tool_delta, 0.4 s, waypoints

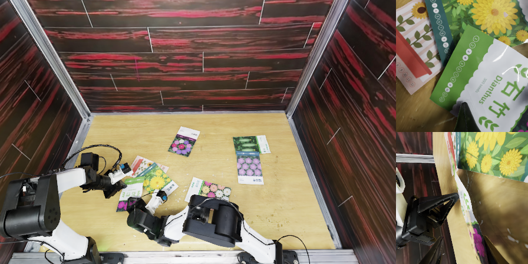R -268 839 320, -62 39 68, 29 92 -27, 47. L -330 862 404, 47 84 26, 51 -2 -86, 0. Camera 883, -1 77 63, 100 1 0

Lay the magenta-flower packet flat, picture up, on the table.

R501482503504498501453 L530501456503499503514
